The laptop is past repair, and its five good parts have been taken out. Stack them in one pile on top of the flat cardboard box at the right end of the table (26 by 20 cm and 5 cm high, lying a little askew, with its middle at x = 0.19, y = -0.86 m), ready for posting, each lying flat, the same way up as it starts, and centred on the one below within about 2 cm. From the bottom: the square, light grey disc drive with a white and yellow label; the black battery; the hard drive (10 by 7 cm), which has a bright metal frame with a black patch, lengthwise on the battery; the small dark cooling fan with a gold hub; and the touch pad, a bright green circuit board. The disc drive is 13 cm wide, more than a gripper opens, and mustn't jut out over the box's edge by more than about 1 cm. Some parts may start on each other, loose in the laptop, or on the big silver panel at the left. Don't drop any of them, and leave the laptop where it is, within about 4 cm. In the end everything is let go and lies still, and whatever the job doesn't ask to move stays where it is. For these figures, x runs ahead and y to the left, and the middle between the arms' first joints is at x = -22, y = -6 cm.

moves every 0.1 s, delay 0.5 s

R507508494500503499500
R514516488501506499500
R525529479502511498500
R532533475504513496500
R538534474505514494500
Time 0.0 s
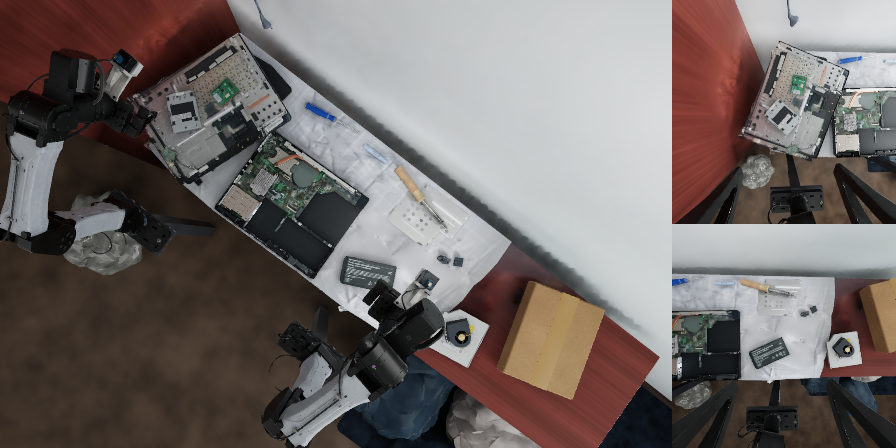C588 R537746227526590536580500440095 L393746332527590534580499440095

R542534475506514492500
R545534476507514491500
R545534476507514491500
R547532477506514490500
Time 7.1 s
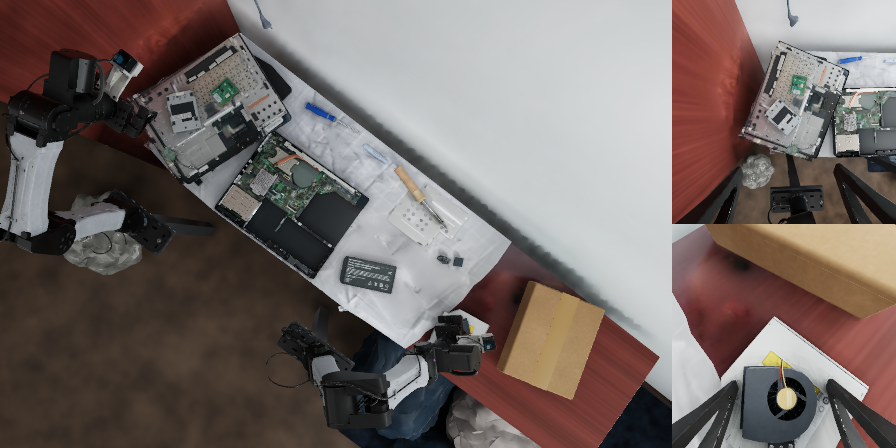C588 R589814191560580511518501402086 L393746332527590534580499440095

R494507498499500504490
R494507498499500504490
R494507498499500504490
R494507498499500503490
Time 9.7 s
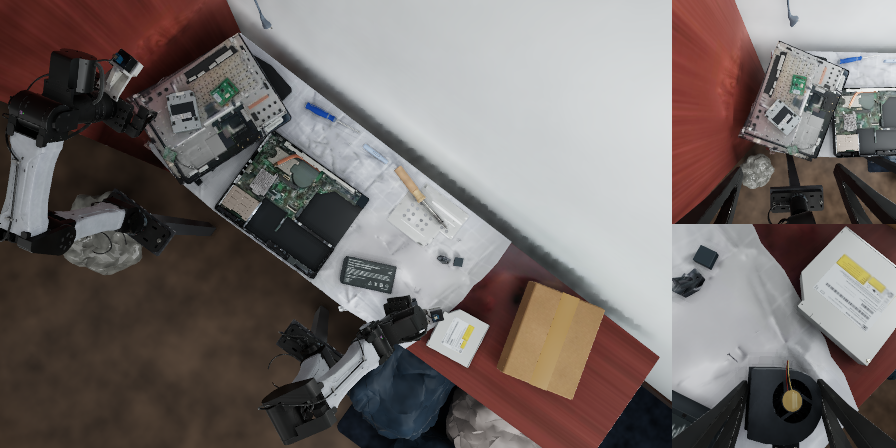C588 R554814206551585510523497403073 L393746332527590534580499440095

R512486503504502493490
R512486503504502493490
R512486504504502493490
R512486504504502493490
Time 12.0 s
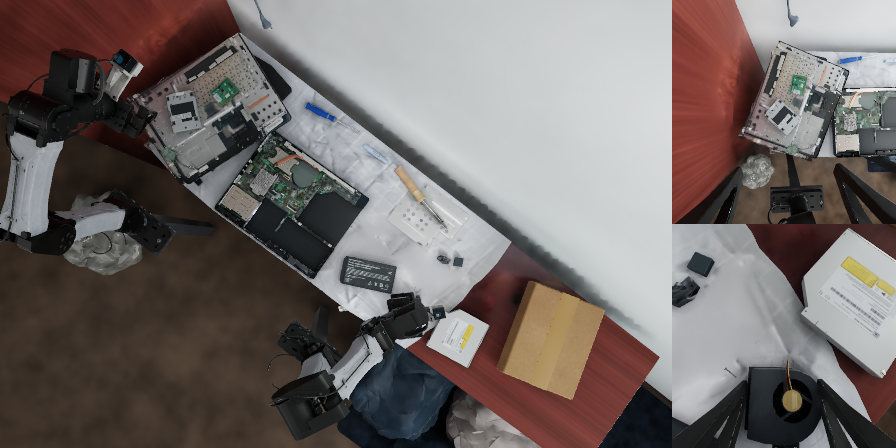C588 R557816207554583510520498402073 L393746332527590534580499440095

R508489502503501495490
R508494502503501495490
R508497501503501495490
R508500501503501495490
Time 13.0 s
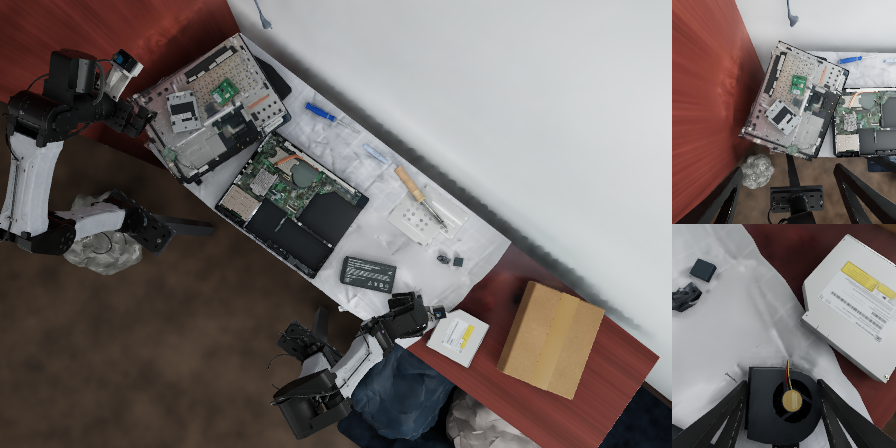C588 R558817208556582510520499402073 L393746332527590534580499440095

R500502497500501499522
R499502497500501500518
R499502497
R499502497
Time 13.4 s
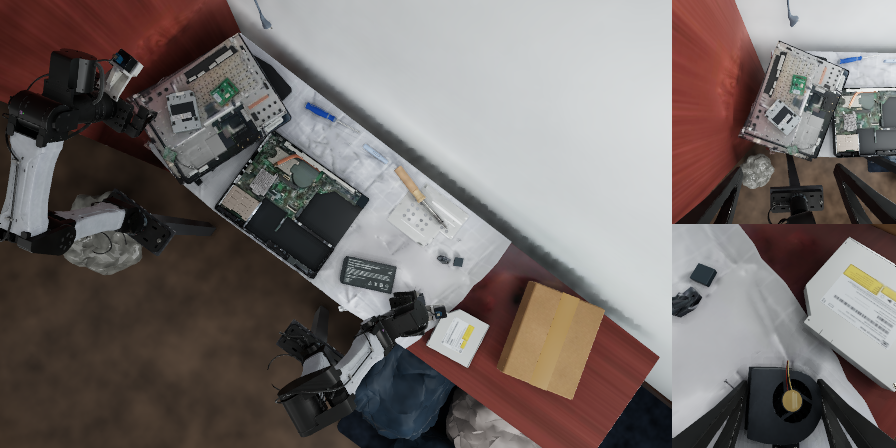C588 R560818209559580512520500402073 L393746332527590534580499440095

R499502497
R499502497
R499502497
R499502497
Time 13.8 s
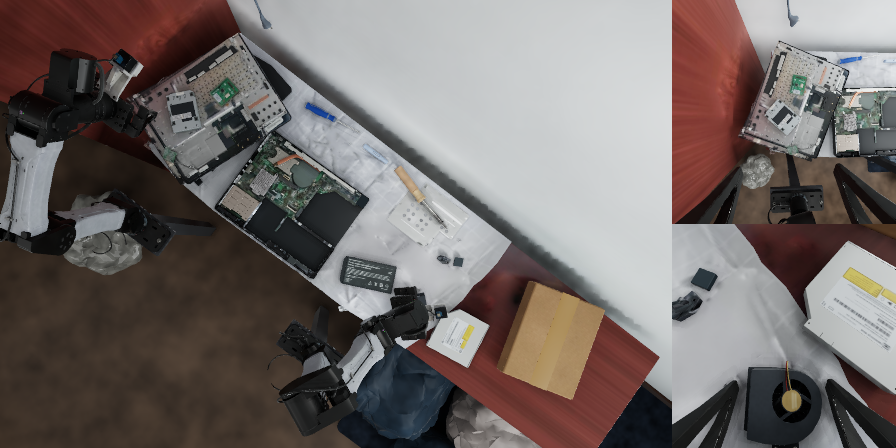C588 R561818209560579512519500402093 L393746332527590534580499440095

R498502497
R498502497
R498502498
R498501498
R498501498
R498501498
R498501498
R498502498
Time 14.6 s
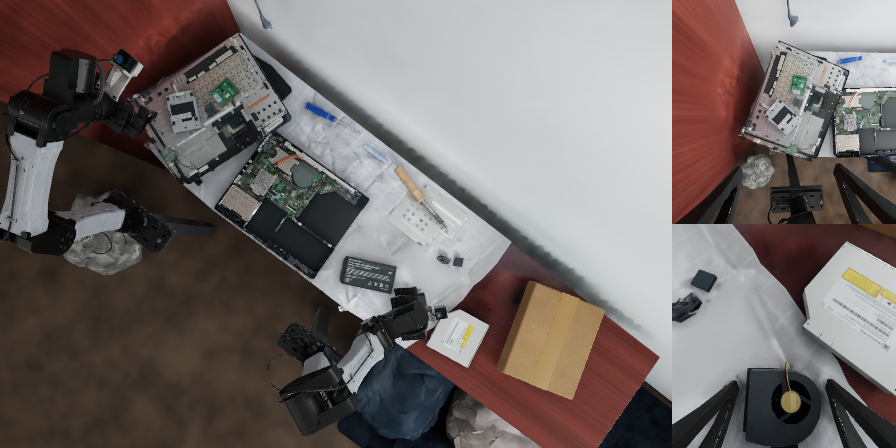C588 R561818209560579512519501402094 L393746332527590534580499440095

R498501498
R498501498
R498501498
R498501498
R498501498
R498502498
R498502498
R498501498
R498501498
R498501498
R498501498
R498501498
R498501498
R498501498
R498489499
R498476499
R510462500497493504500
R526449504497487506500
R543452508497478511496
R544466510495470517500
R539487509492464523494
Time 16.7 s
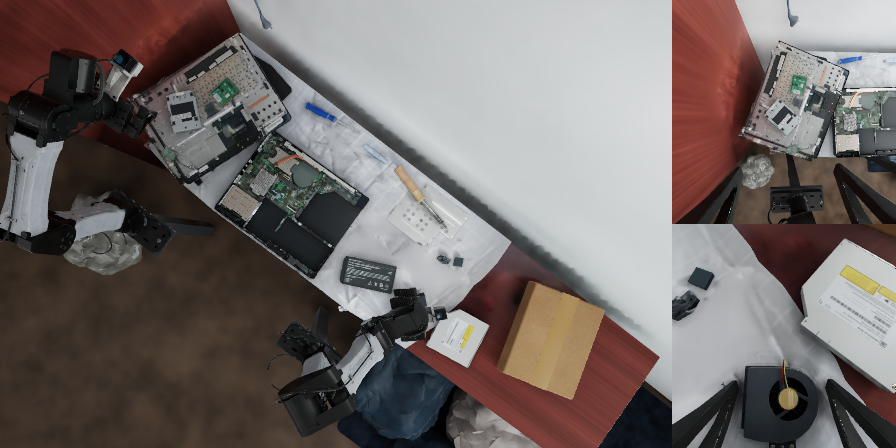C588 R559818208558581511518500402094 L393746332527590534580499440095

R534494509491461524500
R533493510490460523494
R534491509489460521500
R534494508487461520494
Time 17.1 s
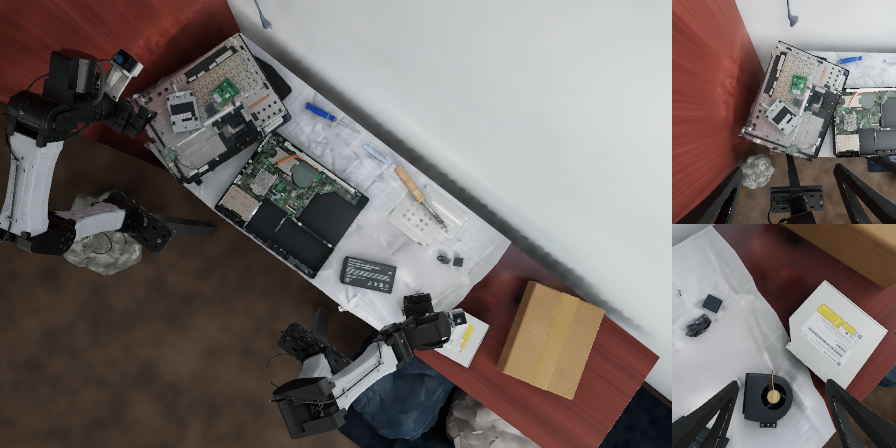C588 R569804205551585511526496403092 L393746332527590534580499440095

R532498504486462520500
R525506501486466519500
R519512498486470517500
R503518497490480513500
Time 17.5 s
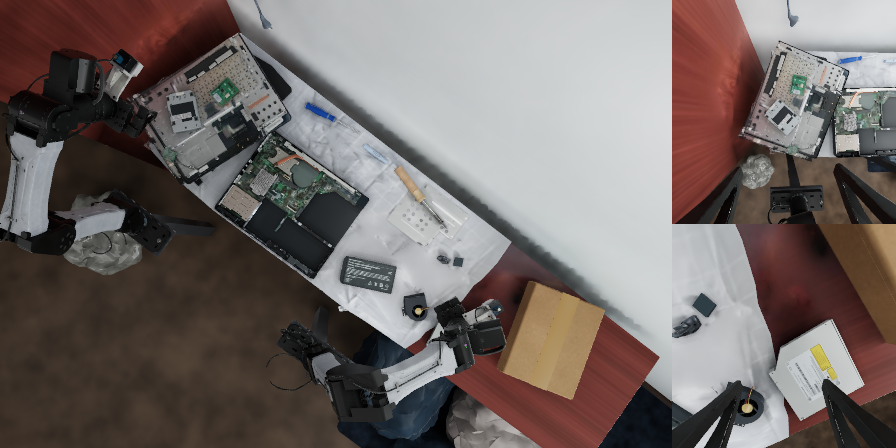C588 R585802205525596511555495417085 L393746332527590534580499440095

R495521499495487509500
R491515501498493506500
R498508505500496502500
R503504507
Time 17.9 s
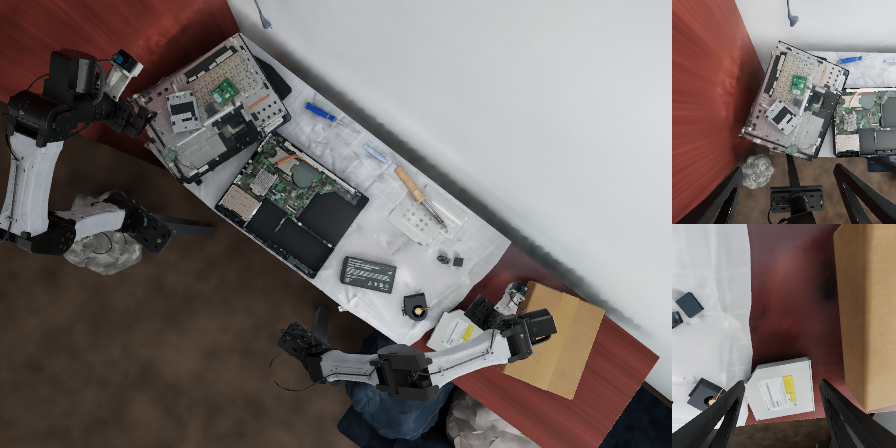C588 R601802206508600503580496441080 L393746332527590534580499440095

R504504508
R504504508
R504504509502499499500
R505504509502499498500
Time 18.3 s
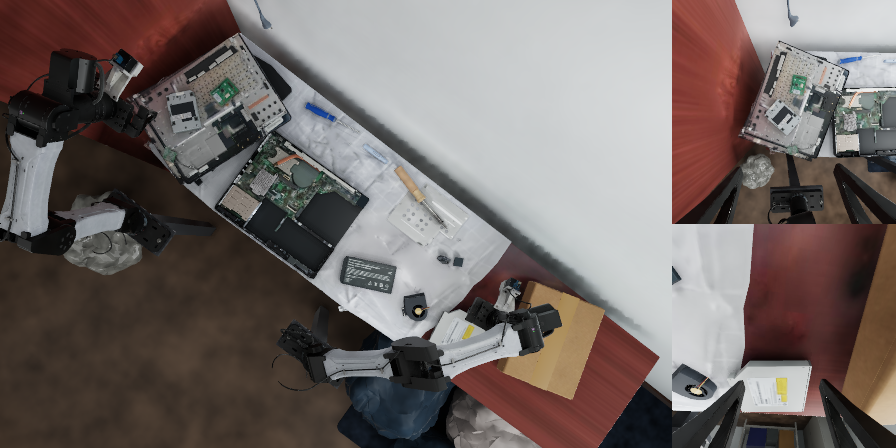C588 R600807204497600495587501451080 L393746332527590534580499440095

R505504509502499498500
R505504509502499499500
R506503509503499498500
R506503509503499498500
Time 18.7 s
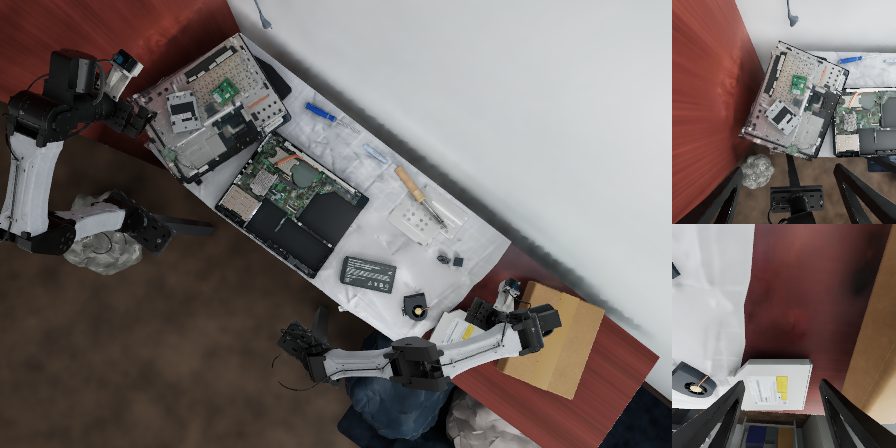C588 R599807204496600495588501452080 L393746332527590534580499440095

R506503509503499498500
R506503510503499498500
R506503510503499498500
R506503509503499498500
R506503508503499498500
R506503508503499498500
R506503509503499498500
R506503509503499498500
R506503509503499498500
R506503509503499498500
R506503509503499498500
R505503507
R504502505
R503501504
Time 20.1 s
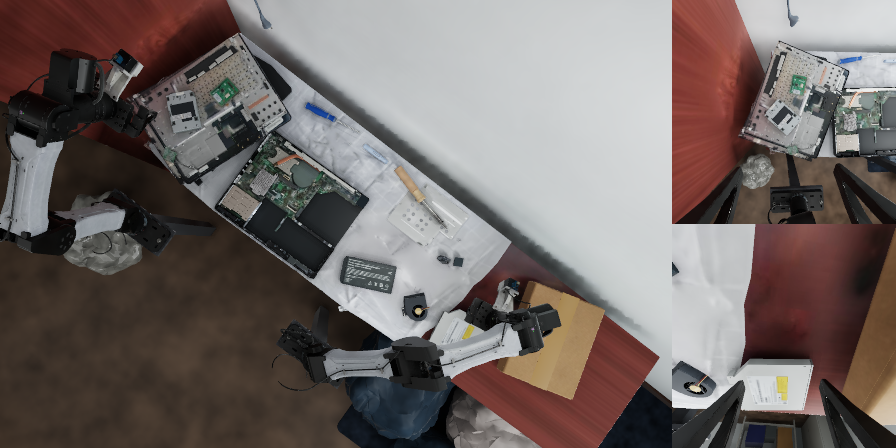C588 R599807203496600494588501452080 L393746332527590534580499440095

R502500503
R501500503
R501500503
R502500502
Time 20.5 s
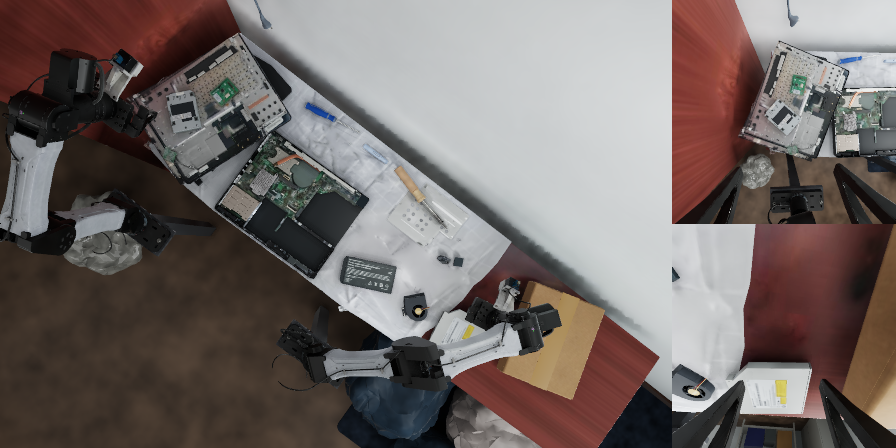C588 R600808204497600496588501453080 L393746332527590534580499440095

R501500502
R499500502500507499500
R496500503500514499500
R491500503500525498500
R489497503500533497500
R490489504500539495500
R494480506501542491500
R496477507501544490500
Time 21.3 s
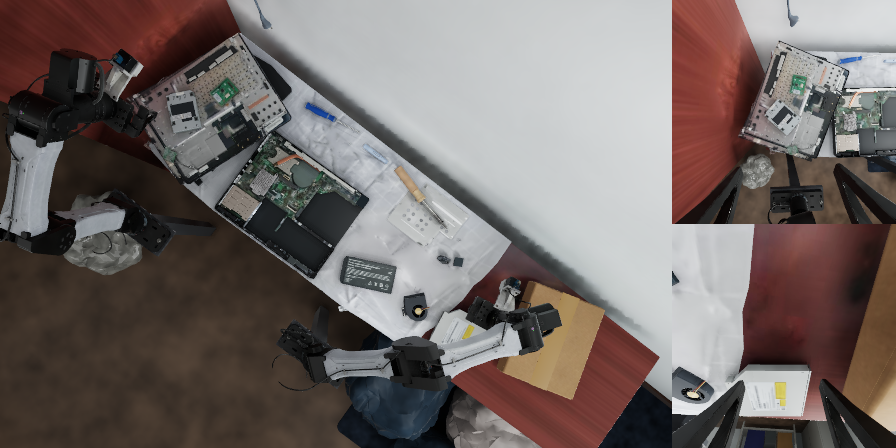C588 R600808204497600497587501451080 L393746332527590534580499440095

R495479506501545490500
R496482506500546491500
R494485506500546492500
R494485505500546492500
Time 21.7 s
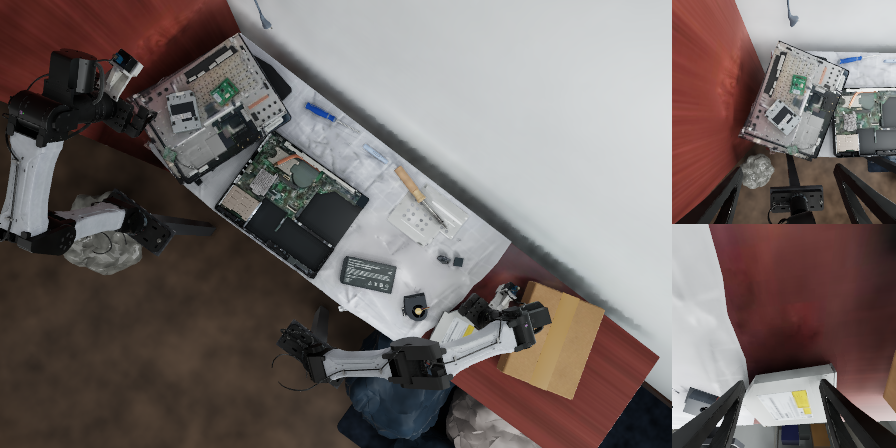C588 R595814204492600495570502428080 L393746332527590534580499440095

R494484505500546491500
R495483504500546491500
R496483504499547491500
R496484504499547491500
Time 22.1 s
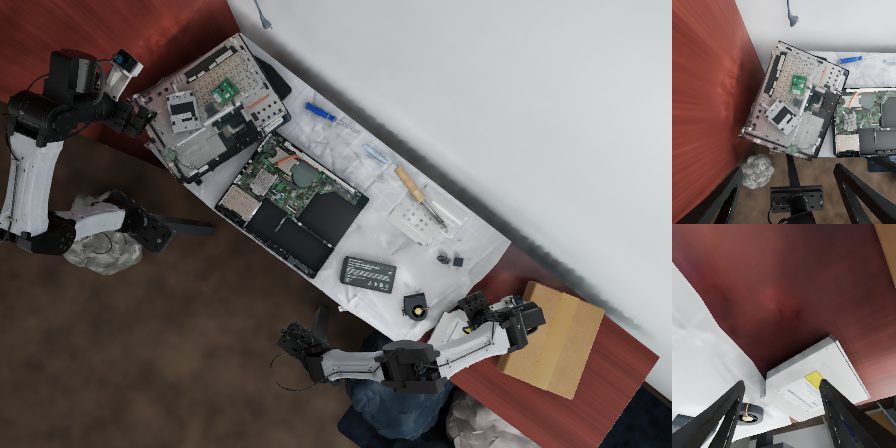C588 R592812204495600496535498406080 L393746332527590534580499440095

R495485504499547491500
R493485502499546492500
R494484501499546491500
R494484501499547491500
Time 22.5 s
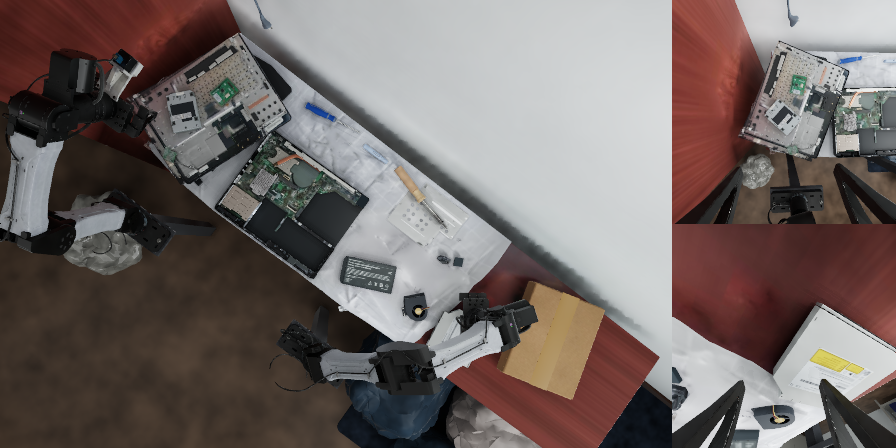C588 R588812205496600496493496400080 L393746332527590534580499440095

R493485501498547491500
R494485501498544492500
R494486501498541492500
R496486499497533493500
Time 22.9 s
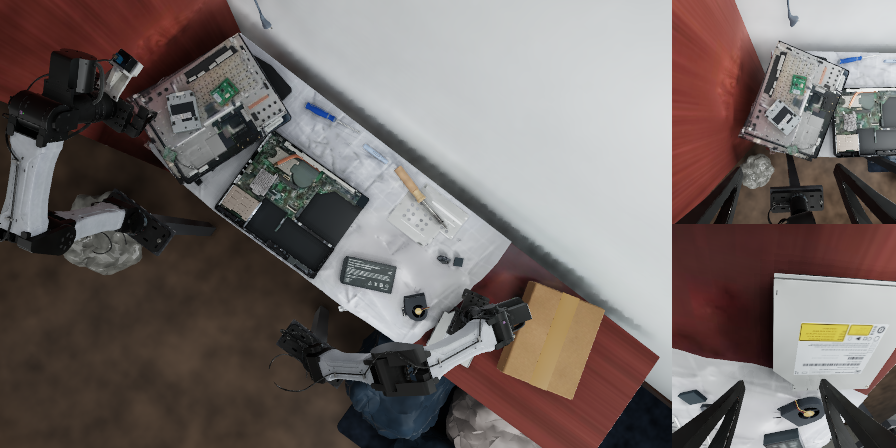C588 R584812206496600496452495412080 L393746332527590534580499440095

R497486498497526493500
R500486498497517493500
R501486497497511494500
R502486497498506494500
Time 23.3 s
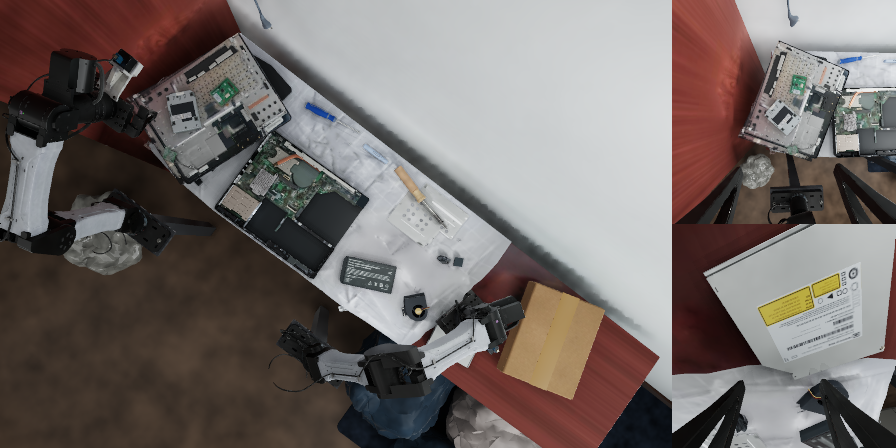C588 R580812206497600496421495439080 L393746332527590534580499440095

R503486497498504494500
R503486497498502495500
R503486497498502495500
R503486497498502495500
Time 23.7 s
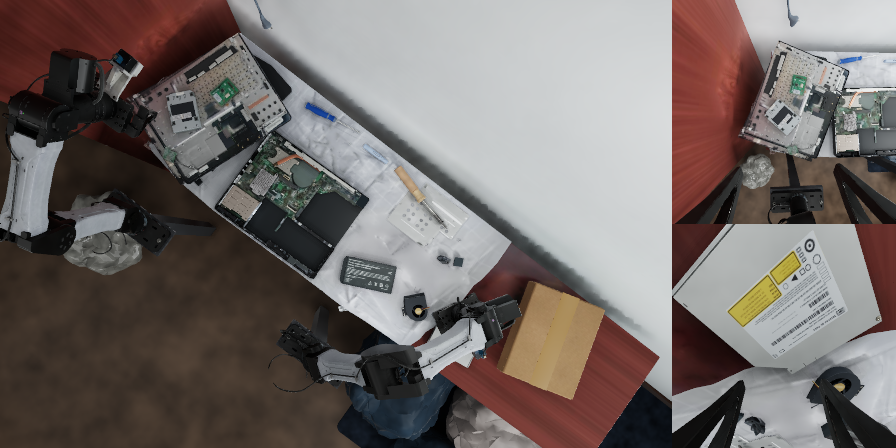C588 R579812207497600496409496460080 L393746332527590534580499440095

R503486497497502495500
R503486497497501495500
R503486497498501495500
R503486497498501495500
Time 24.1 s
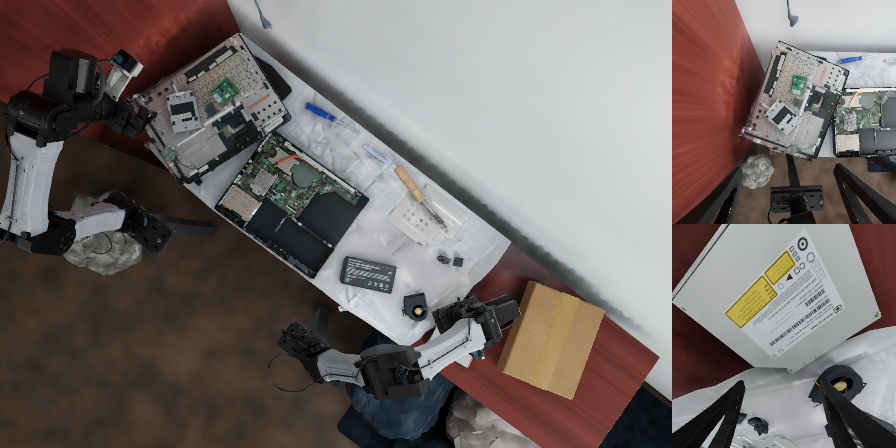C588 R579812207498600496407496462080 L393746332527590534580499440095

R503486497498501495500
R503486497498501495500
R503486497498501495500
R503486497498501495500
R502488498498501496500
R501492498498501497500
R499498499
R499501499
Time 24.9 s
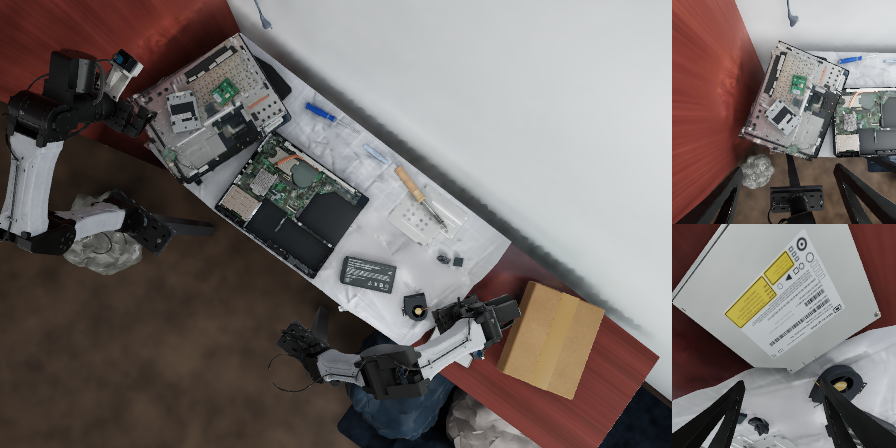C588 R579812207498600496407496463080 L393746332527590534580499440095

R498501499
R498501499
R499501500
hold
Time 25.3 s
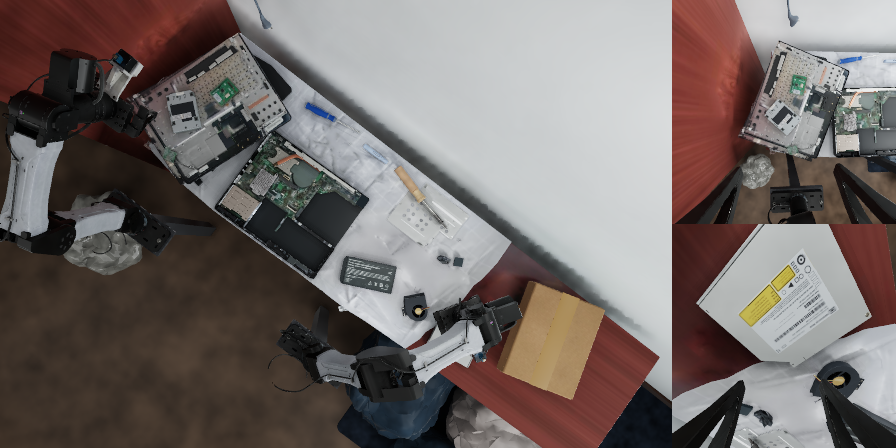C588 R580808206502600495407500464080 L393746332527590534580499440095

hold
R499504500
R499507501499499500500
R499509501
R499510501
R500512501500499500500
R500513501
R500513501
R501514501499498501500
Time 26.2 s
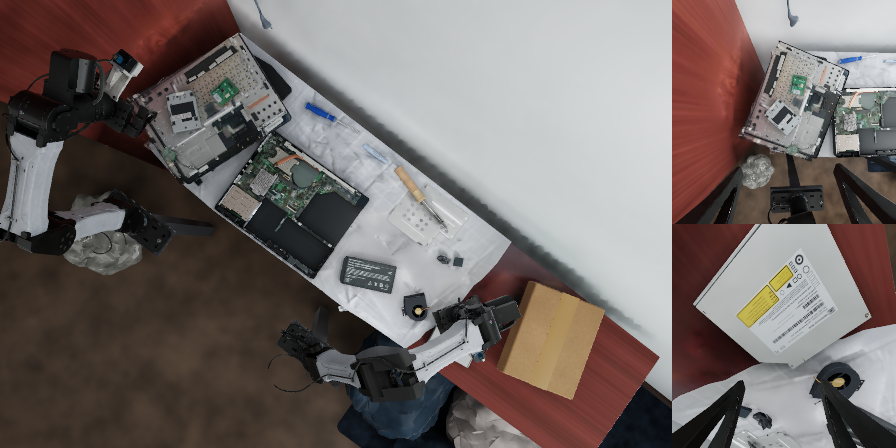C588 R579809206502600494407500464080 L393746332527590534580499440095

R500515501
R500516501
R499519500
R498521500
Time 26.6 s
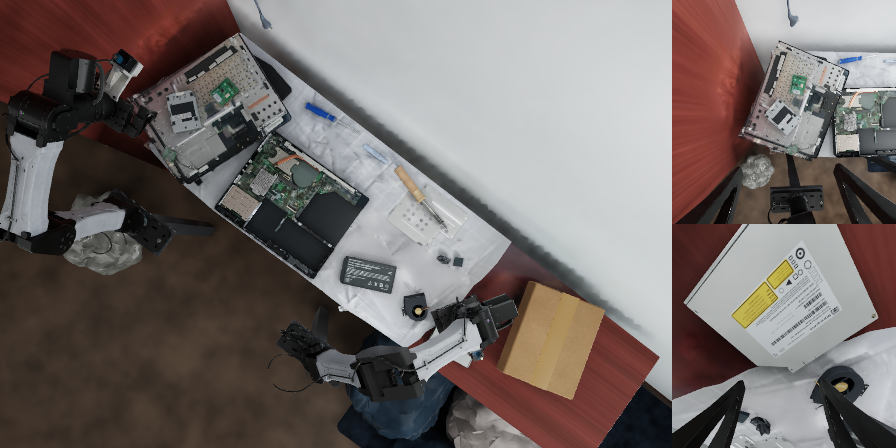C588 R579811206503600494407500463080 L393746332527590534580499440095

R498523499499499503500
R497524499499499503500
R497524499499499503500
R498524500499499503500
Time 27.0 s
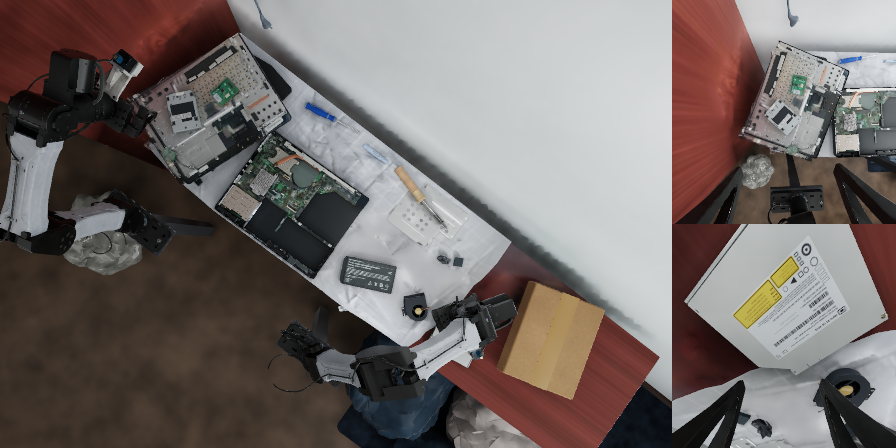C588 R580812207504600494407502463080 L393746332527590534580499440095

R499524500499499503500
R498524500499499503500
R497521499499499504500
R497518499499499504500
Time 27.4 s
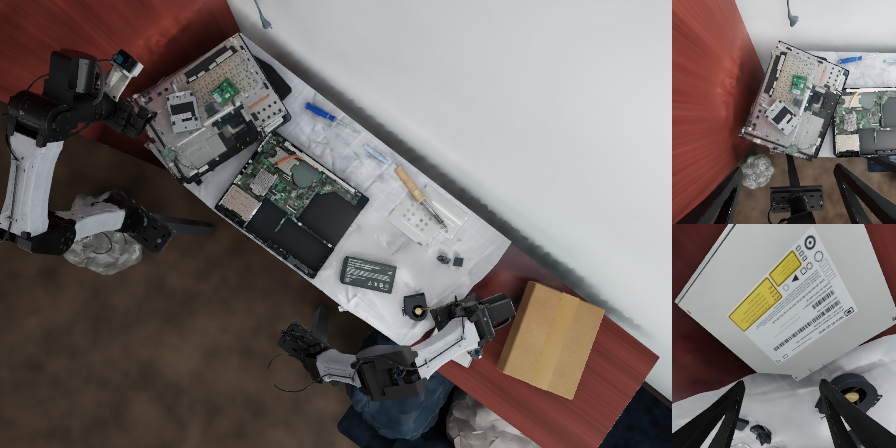C588 R580814207505600495407503463080 L393746332527590534580499440095

R497515499499499503500
R497514499499499503500
R497514499499499503500
R497513499499499504500
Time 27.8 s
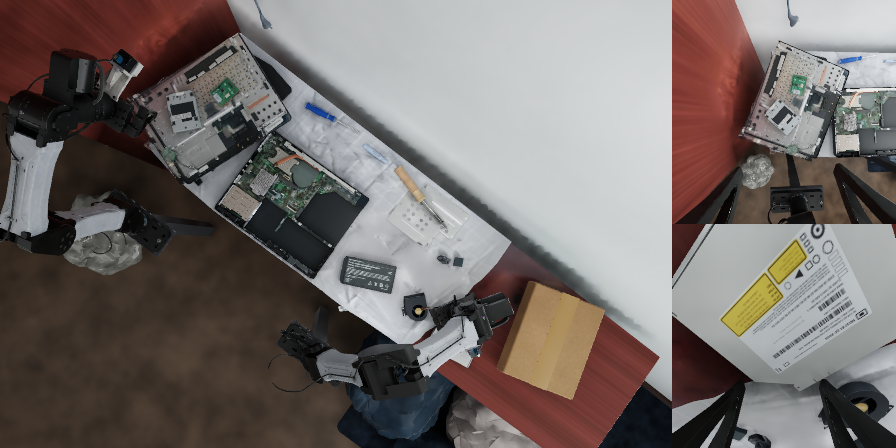C588 R580817207505600495407503463080 L393746332527590534580499440095

R496513499499499504500
R496513499498499504500
R496513499498499504500
R496513499498499504500
